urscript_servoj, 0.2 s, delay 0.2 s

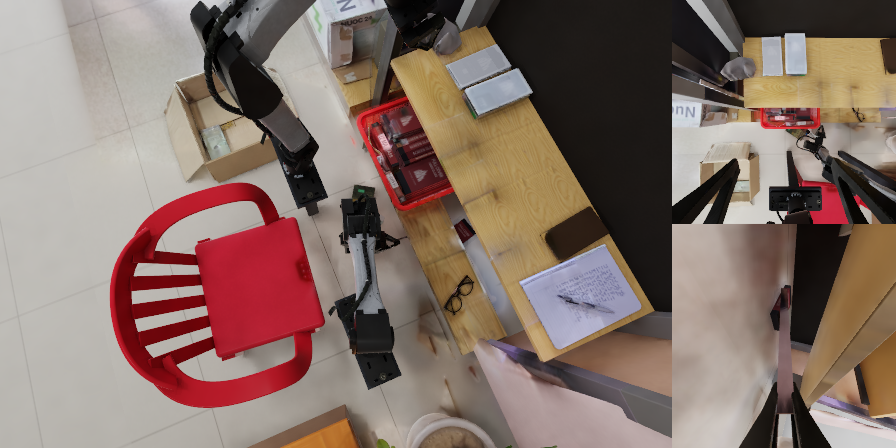R joints 71 203 102 10 73 -5, 241 -28 98, 90 -32 -29, 31 1 95, 12. L joints 13 78 98 -83 6 11, 279 277 766, 47 -1 -88, 0 -100 1, 93. Camera -26 -98 1232, 8 19 -98, 93 -37 0
servoj([1.2318, 3.5497, 1.7838, 0.1789, 1.2808, -0.0958]) # right
rq_move(222) # right
servoj([0.2279, 1.3565, 1.7176, -1.4522, 0.1118, 0.1925]) # left
rq_move(0) # left

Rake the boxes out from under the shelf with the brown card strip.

servoj([1.2411, 3.6007, 1.7953, 0.3024, 1.4114, -0.1662]) # right
rq_move(255) # right
